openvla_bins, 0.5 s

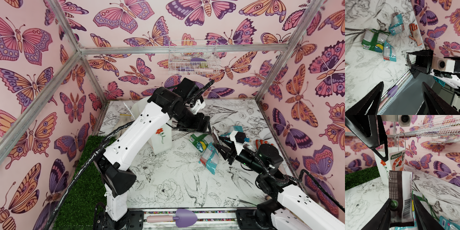R 202 118 639, -74 -42 52, 66 -58 47, 41. L 115 63 589, 62 49 61, 70 0 -71, 75. Camera 798, -1 -64 -77

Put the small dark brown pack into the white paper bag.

128 128 128 127 127 128 99 136 127 129 125 144 133 204
